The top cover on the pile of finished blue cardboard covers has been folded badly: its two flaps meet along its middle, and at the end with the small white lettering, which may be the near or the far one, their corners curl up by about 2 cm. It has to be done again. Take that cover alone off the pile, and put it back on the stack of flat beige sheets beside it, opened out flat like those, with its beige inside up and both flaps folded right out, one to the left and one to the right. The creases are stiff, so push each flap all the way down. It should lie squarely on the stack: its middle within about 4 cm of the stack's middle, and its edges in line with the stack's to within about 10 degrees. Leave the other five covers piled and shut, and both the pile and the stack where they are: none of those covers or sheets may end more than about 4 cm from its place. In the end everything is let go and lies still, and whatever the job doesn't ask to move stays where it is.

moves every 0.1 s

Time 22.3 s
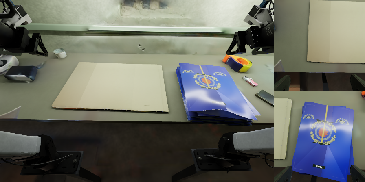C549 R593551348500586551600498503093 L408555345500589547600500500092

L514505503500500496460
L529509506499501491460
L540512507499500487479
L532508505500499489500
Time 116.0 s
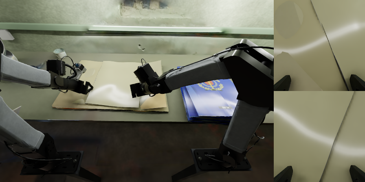C549 R503619363474574562594505534092 L426624372527576559593496462092

R508515500499505502500 L498511495497499501500
R509515499499505501500 L499511495497499501500
R509515500498505501500 L499511495497499501500
R510514499498505501500 L498511495497499501500
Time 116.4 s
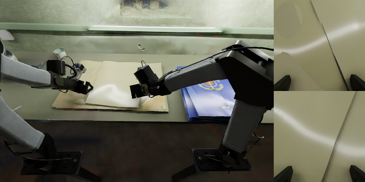C549 R503620363473573563594506534092 L426624372528576559593496462092

R510513499498505501500 L498511495497499501500
R511511498497505501500 L498511495497499501500
R511511498497505501500 L498511495497499501500
R511511498497505501500 L499511495497499501500
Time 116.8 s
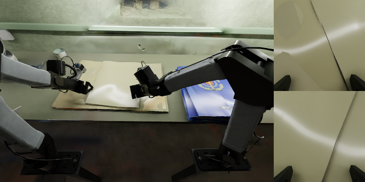C549 R503621363473573563594506534092 L426624372528576559593496462092

R510511498497505501500 L499511495497499501500
R509510498497505500500 L498511495497499501500
R508508498498505500500 L498511495497499501500
R508508498498504499500 L498511495497499501500
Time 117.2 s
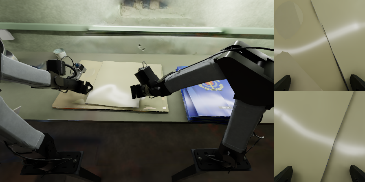C549 R503621363473572563594508532092 L426624372528576559593496462092

R508508498498503499500 L498511495497499501500
R507508498498502498500 L498511495497499501500
R507508498498502498500 L498511495497499501500
R507508498498502498500 L498511495497499501500
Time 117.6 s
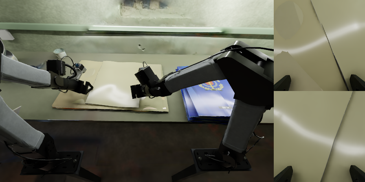C549 R503621363473572563595508531092 L426624372528576559593496462092

R507507498498502498500 L498511495497499501500
R506507498 L498511495497499501500
R506507498 L498511495497499501500
R506507498 L498511495497499501500
R506507498 L498511495497499501500
R506507498 L498511495497499501500
R505507498 L498511495497499501500
R505507498 L498511495497499501500
R505507498 L498511495497499501500
R505507498 L498511495497499501500
R505507498 L498511495497499501500
R501496499 L497500498497499501500
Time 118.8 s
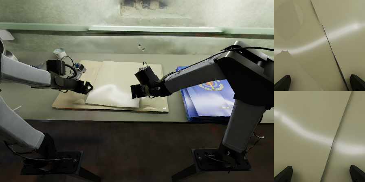C549 R504621363473572564595508530092 L426624372528576559593496462092

R496485500 L496489502497499501500
R496461500 L496464504
R493437502 L496441505
R491421498505497503500 L497424502507499501500
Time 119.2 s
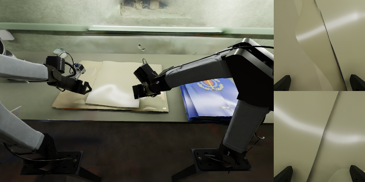C549 R509620359484582555596501526092 L426622366526584547593491465092

R482424505510497508500 L498429513514499501500
R476431511513497512500 L499444518516500500500
R478427504512497511500 L500447506512500499500
R482419494510497509500 L501437494509500499500
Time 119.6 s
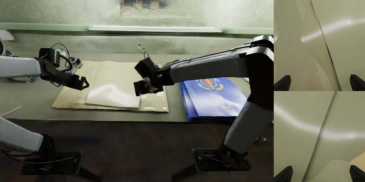C549 R511612357486583554597500526092 L425612364525584547593492465092

R479419499512497511500 L500435501512500499500
R473426506515496513500 L499442514516500500500
R479427499512496510500 L500444504512500499500
R482438497510496508500 L501454500509501499500
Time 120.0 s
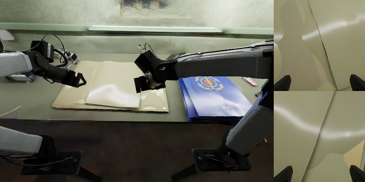C549 R511604355485582555597500526092 L425603360525584548593492465092

R478437502512496511500 L500453508513501499500
R478443506512497511500 L500460513514501499500
R480450505511497510500 L501468511511501499500
R480452505511496509500 L502469510511501499500
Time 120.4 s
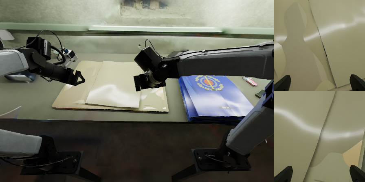C549 R510600355484581556597501525092 L425600361524583550594493465092

R480452504510496509500 L502469510511501499500
R483457505509496508500 L502472509510501499500
R490470504507497506500 L502480507507501499500
R496488502503498502500 L501492503
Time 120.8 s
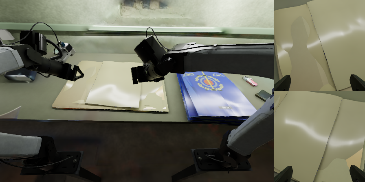C549 R506589356476574562596508528092 L425593363525578557593497464092

R498500500
R498502500
R498502500
R498502500
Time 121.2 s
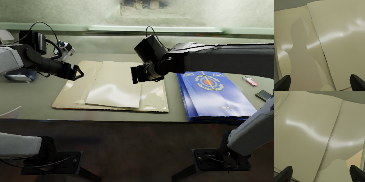C549 R505588356475574563595507529092 L425592363525578558593496464092

R499503500
R499503500
R500504500
R500503500
R500504500
R500504500
R500504500
R500503500
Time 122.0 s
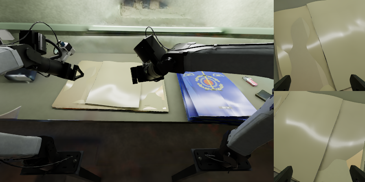C549 R505588356476574563595507529092 L425592363525577558593496464092

hold
hold
hold
hold
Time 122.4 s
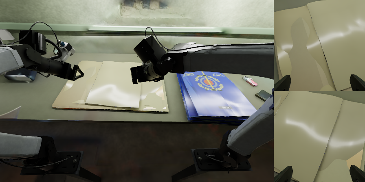C549 R505588356476574563595507529092 L425592363525577558593496464092

hold
hold
hold
hold
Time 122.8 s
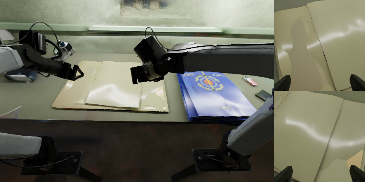C549 R505588356475574562595507529092 L425592363525577558593496464092

done
